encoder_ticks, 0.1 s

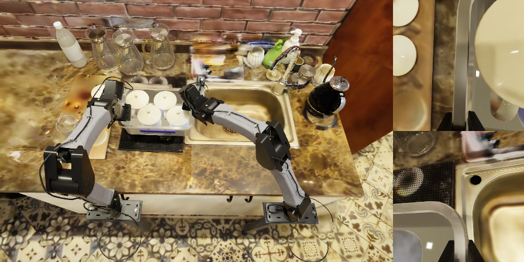R joints 49 132 114 -29 30 44, 455 48 125, 75 12 -65, -3 -97 -22, 14. L joints -5 88 66 -41 -9 -3, 372 350 127, 46 13 -88, 3 -99 -13, 18. Camera -140 47 964, 46 -2 -89, 1 -100 2
2606,3554,3349,1720,2384,2553,14,1993,3046,2801,1583,1948,2017,18

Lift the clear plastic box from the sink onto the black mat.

2623,3584,3453,1720,2414,2574,0,2037,3013,2794,1678,1948,2055,0
